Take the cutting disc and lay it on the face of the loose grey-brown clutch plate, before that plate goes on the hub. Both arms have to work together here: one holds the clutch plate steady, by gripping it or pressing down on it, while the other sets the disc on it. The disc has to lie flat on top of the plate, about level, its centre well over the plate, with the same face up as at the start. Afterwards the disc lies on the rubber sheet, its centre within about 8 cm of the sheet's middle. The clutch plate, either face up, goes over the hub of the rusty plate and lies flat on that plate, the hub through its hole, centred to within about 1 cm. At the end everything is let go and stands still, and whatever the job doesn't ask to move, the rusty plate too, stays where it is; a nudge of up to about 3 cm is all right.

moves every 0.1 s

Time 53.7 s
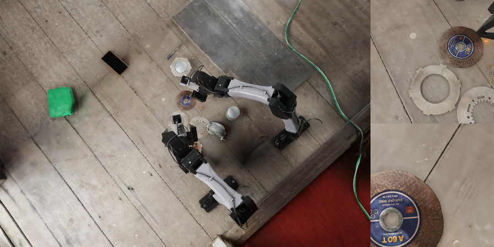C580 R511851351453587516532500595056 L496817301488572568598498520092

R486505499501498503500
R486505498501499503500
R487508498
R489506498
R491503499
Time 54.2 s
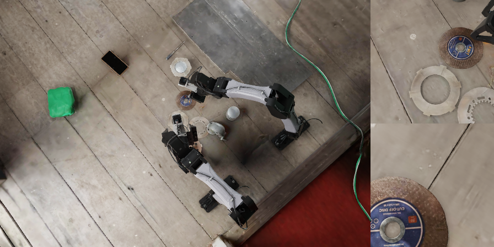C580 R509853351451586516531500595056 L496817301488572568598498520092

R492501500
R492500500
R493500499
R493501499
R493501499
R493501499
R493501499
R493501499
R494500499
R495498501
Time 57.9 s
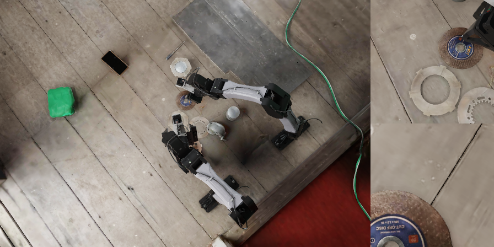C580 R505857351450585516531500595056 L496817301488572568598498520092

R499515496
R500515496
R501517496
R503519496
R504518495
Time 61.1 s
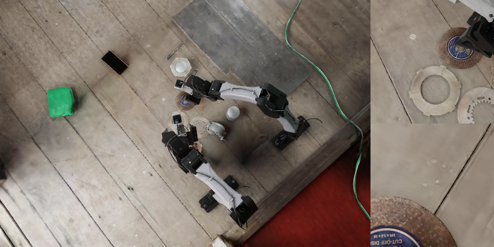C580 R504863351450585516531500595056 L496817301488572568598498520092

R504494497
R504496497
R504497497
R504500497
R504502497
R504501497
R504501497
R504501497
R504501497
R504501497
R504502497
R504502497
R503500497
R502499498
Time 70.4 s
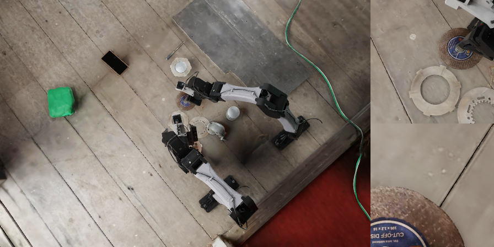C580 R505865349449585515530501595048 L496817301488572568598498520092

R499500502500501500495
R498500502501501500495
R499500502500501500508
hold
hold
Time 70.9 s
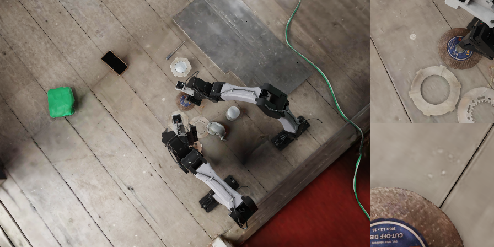C580 R505865350449584515530501595047 L496817301488572568598498520092

hold
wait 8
R496497501501500501500 L499509501499492499460
R494493502 L498518502498485499460
R491487504502500504500 L496527503497478499460
R489481505503500506500 L490529503497473499460
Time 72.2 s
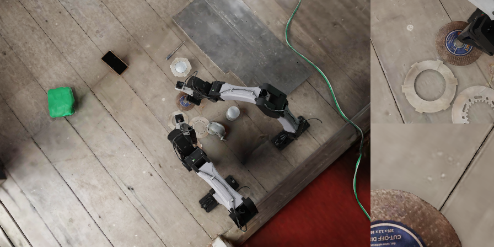C580 R504865350449585515530501595046 L499823302484575564596496528033

R486474506503500508508 L484527503498469500460
R483467508504500509500 L481524503499467501477
R480458508504500508500 L481524503499467502500
R479452507503500505508 L480526502498467502500
R487458495502494502500 L480535502498470501500
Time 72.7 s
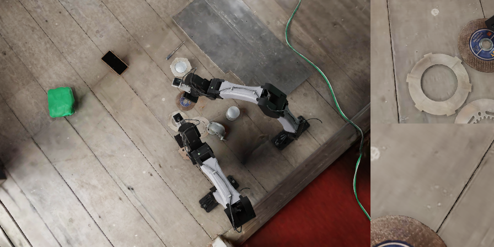C580 R499855352445582517530500595043 L498833304467578554584497555000

R500500500500500500500 L500500500500500500500
R500500500500500500508 L500500500500500500500
L500492502
R494489502501500503500 L497496502
R492484503502500505508 L496497501
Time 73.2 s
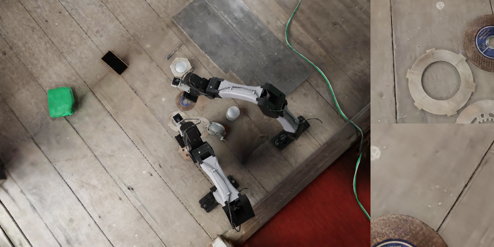C580 R500857352448584516530501596041 L499835304467578553582497557000

R492485503502500505500 L496497501
R493486503502500505500 L496497501
R493486502502500505508 L496497501
R493486503502500505500 L496497501
R493486503502500505500 L496497501
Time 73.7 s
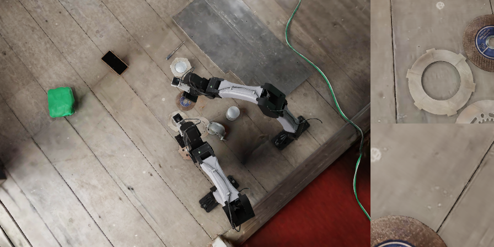C580 R500856352448584516530501596039 L499835304467578553582497557000

R493486502502500505508 L497497501
R493486502502500505500 L497498501
R493486503502500505500 L498500500
R493486502502500505508 L498501500
R493486502502500505500
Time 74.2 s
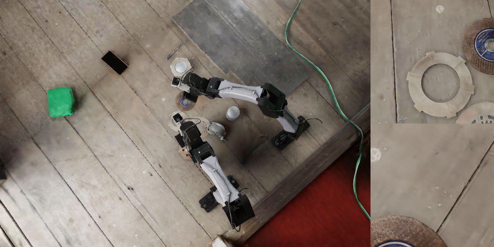C580 R500856352448584516530501596036 L499835305467578553582497556000

R493486502502500505500
R493486502502500505508
R493486503502500505500 L498501500
R493486502502500505500
R493486503502500505508 L499502499
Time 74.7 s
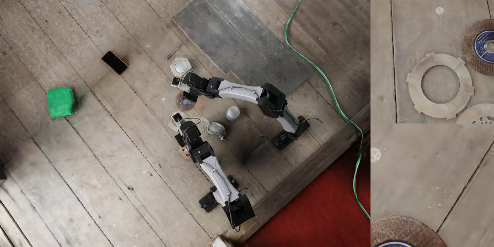C580 R500856352448584516530501596034 L499834305466578554582497556000

R493487502502500505500 L499502499
R493487502502500505500 L499501499
R493487503502500505508 L499501499
R493487502502500505500 L499501499
R493486502502500505500 L499502499
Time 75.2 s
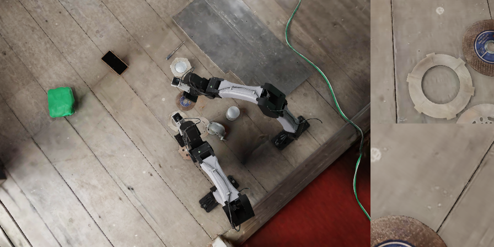C580 R500856352448584516530501596032 L498834305466578553582497557000

R493487502502500505500 L499502498
R493487503502500505500 L500501499
R493487503502500505500
R493486502502500505500
R493487502502500505500 L500501498
R493487503502500505500
R493486502502500505500
R493486502502500505500
R493487502502500505500
R493487503502500505500
R493487502502500505500
R493487502502500505500
R493487502502500505500
R493487502502500505500
R493487502502500505500
R494487502502500504500
R495489502501500503500
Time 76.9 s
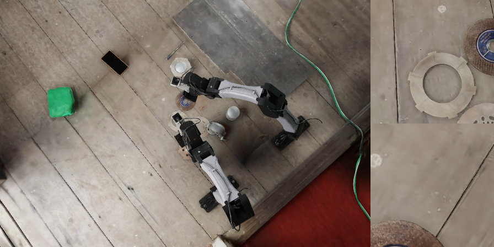C580 R499856352446583516530500596032 L498835305466578553582497557000

R497490501
R497490501
R497490501
R497490501
R497490501
R497490501
R497490501
R497490501
R498492501
R499494500
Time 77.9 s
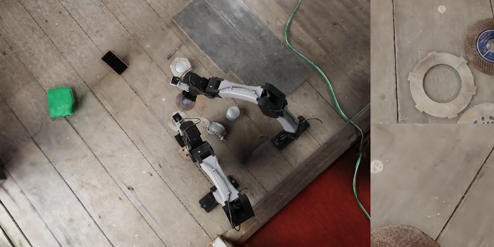C580 R498854352445582517530500596032 L498835305466578553582497557000

R500495500
R500495500
R500495500
R500495500
R500495500
R500495500
R500496500
R500496500
R500496500
R500496500
R506488498500500499524
R513480495500500498524
R519472493499500496513
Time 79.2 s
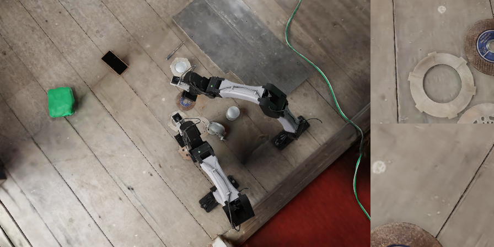C580 R499851352445582517530500596055 L498834305466578553582497557000

R523469492499501495500
R522488493499501494500
R520507493498501493500
R517525495498501492500
R516536495498501492500
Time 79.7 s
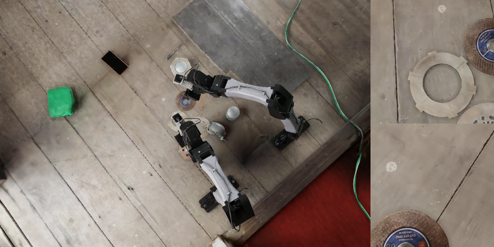C580 R502844351445582517530500596055 L498835305466578553582497557000

R514537496498501493500
R510529497499501495500
R506524499500501496500
R505524500500501497500
R506528499500501496500
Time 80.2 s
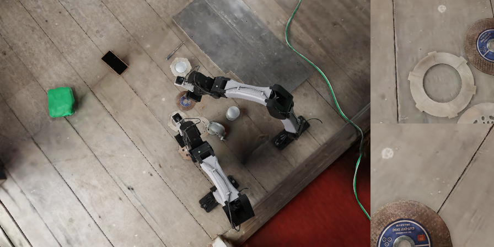C580 R503848350446583516530500596055 L498835305466578553582497557000

R506531499499501496500
R506532499499501496500
R506532499499501496500
R507531498499500495500
R507529498499501494500
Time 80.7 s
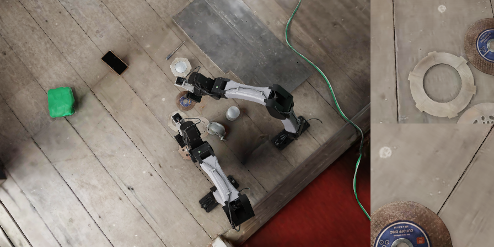C580 R503849350445582517530500595055 L498835305466578553582497557000

R507528498499501494500
R507528498499501494500
R507528498499500494500
R507528498498500494500
R507529498498500494500
R507528498498500494500
R507528498498500494500
R507528498498500494500
R507528498498500494500
R507528498498500494500
R507528498498500494500
R507523498499500495500
R505514499
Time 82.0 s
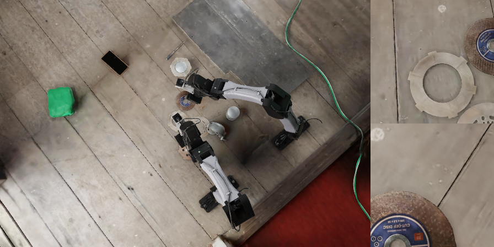C580 R505855350449585516530500595055 L498835305466578553582497557000

R502505500
R500503501
R501503500
R501503500
R501503500
R501503500
R501503500
R501503500
R501503500
R501503500
R501503500
R500509500
R499514500
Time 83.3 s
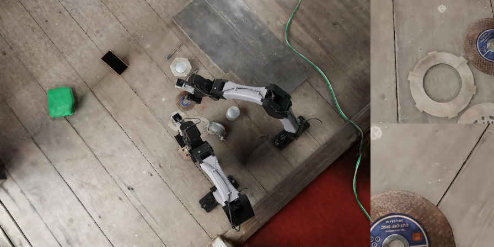C580 R505856350449585516530500595055 L498835305466578553582497557000

R499514500
R499514500
R498511499
R497510500
R497509499
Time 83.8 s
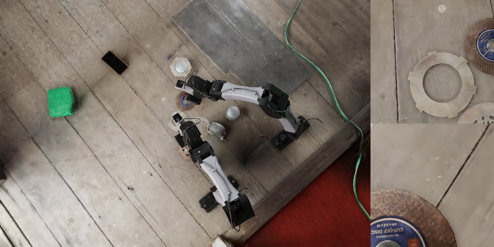C580 R505861350450585516530500595055 L498835305466578553582497557000

R498509499
R499508499
R499508499
R499508499
R499506499
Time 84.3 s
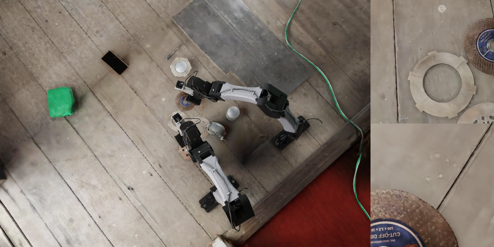C580 R504864350450585516530500595055 L498835305466578553582497557000

R499504499
R499502499
R500502499
R500502499
R500502499
R500502499
R500502499
R500502499
R500502498
R500502499
R500502499
R500502499
R500502499
R500502499
R500502499
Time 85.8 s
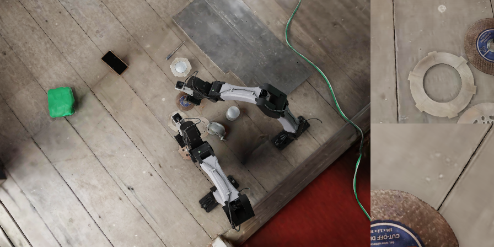C580 R504864350450585516530500595055 L498835305466578553582497557000

hold
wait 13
R499502500
R499503500
R500503500
hold
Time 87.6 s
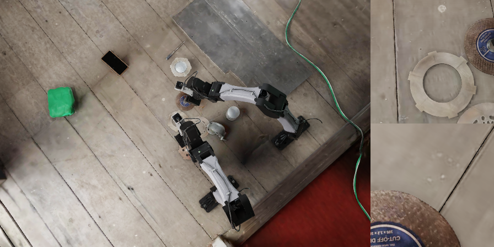C580 R504865350449585516530500595055 L498835305466578553582497557000

hold
R501502500
R501502500
R501502500
R501502500
R501502500
R501502500
R501502500
R501502500
R501502500
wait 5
R501502500500500500495
R501502500500500500495
R501501500500500500495
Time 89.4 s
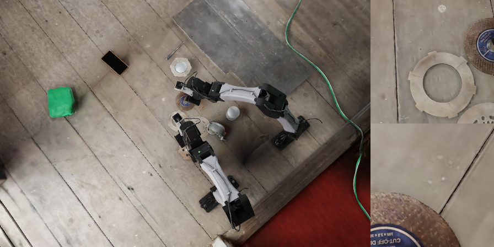C580 R504865350449584516530500595051 L498835305466578553582497557000

R502501500500501500495
R502501500500501499495
R502501500500500499495
R502501500500500499495
R502501500500500499495
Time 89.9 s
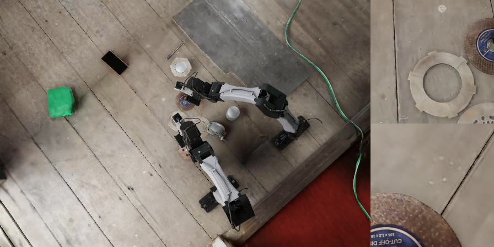C580 R503865350449584516530500595046 L498835305466578553582497557000

R502501500500501499495
R502501500500501499508
R502501500
R502502500
R502501500
R502501500
R502501500
R502502500
R502501500
R502501500
R502501500
R502501500
R502501501
R502501500
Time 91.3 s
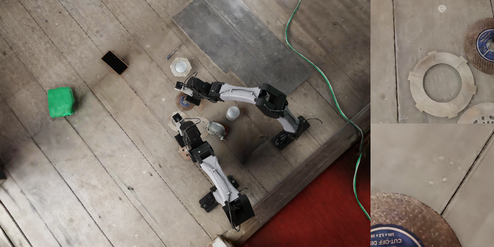C580 R503865350449584516530500595046 L498835305466578553582497557000

R502501500500500499514
R502501500500500499506
R502502499
R502502499
R503502500
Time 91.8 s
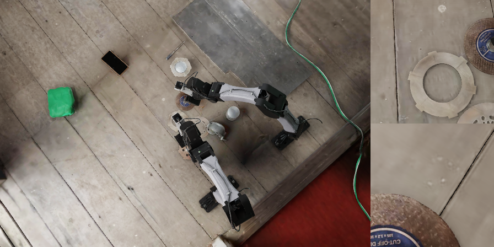C580 R503865350449584517530499595052 L498835305466578553582497557000

R502502499
R502502500
R502501500499498499500
R502501499499496500500
R502500500499495500500
R502500499499493500500
R501500498499493500500
R501500497499494500500
R501500497499495500500
R502501497498495500500
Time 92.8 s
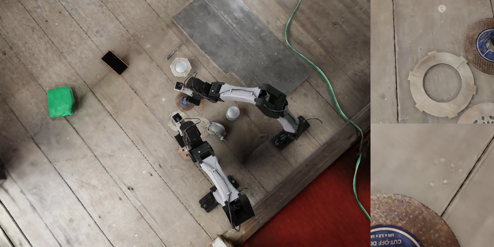C580 R503865350448584517528498596052 L498835305466578553582497557000

R502501497498496500500
R502501497498496500500
R502501498498496500500
R502501497498496500500
R502501497498496500500
R502501497498496500500
R502501497498496500500
R502501497498496500500
R502501498498496500500
R502500498499497500500
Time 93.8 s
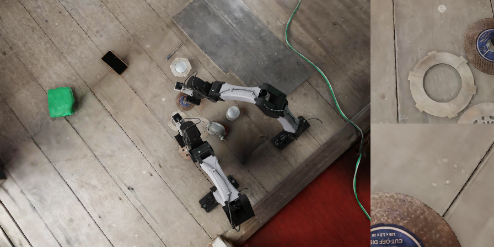C580 R503865350447584515525499597052 L498835305466578553582497557000

R502500498
R502500498
R502500498
R502500498
R500500498500497499500
R499501498500495499500
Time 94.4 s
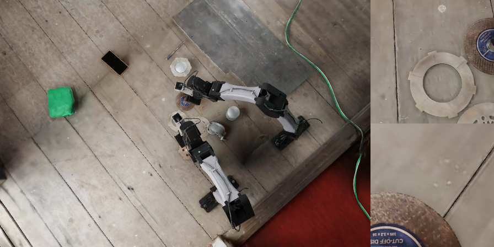C580 R503865350447584514524499597052 L498835305466578553582497557000

R499501498499496499500
R500501499499497499500
hold
hold
hold
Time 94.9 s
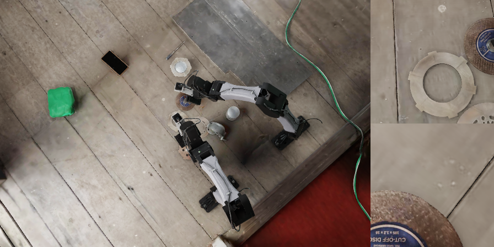C580 R503865349446583512521499598052 L498835305466578553582497557000

hold
hold
hold
hold
hold
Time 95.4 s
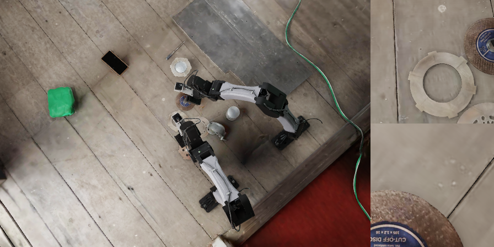C580 R503865349447584511520500598052 L498835305466578553582497557000

R499500500500500500495
R499500500500500500495
R499500501501501500495
R499499502501501500495
R500500502501501500495
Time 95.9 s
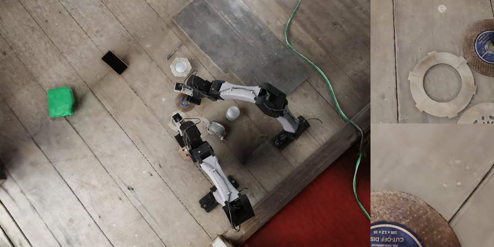C580 R503865349447584510519501598045 L498835305466578553582497557000

R500500503501501500495
R500499502502501500495
R500500502502501500495
R500500502502501500508
R501500503
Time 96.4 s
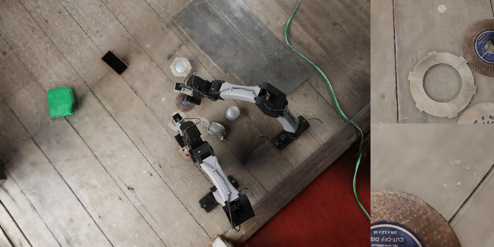C580 R503865349447584510519501598045 L498835305466578553582497557000

R501500502
R501500502
R500500502
R501500502
R501500502
R501500503
R501500503
R501500502
R500500502
R500500502
R501500503
R498496504
R496493504502501502500
R492487506503501504500
R489481507504501506500
R486474508505501507500 L498508501500498500500
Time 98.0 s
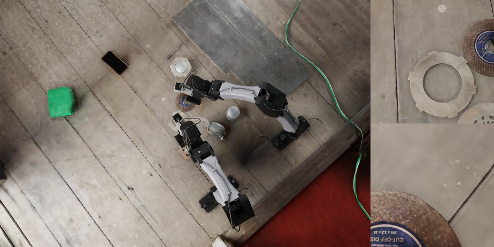C580 R503865349447584509519501598045 L498835305466578553582497557000

R482466510505502509500 L496516501500496500500
R479459511505501508500 L495523502500494501500
R477454512504501507500 L493525503500492501500
R484455501503498505500 L492525506500492501500
R493461489502494502500 L490524506501491502500
